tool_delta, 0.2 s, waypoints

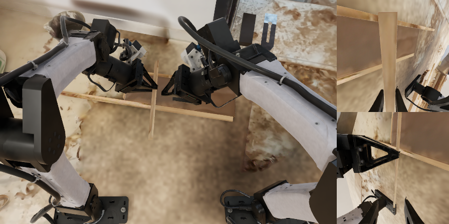R -18 545 280, -69 72 8, 72 70 -2, 34. L -76 605 336, 71 70 -4, 70 -72 -3, 15. Camera 704, -4 92 39, 100 5 0

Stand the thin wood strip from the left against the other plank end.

R496513527496497503499 L501523504495499502485
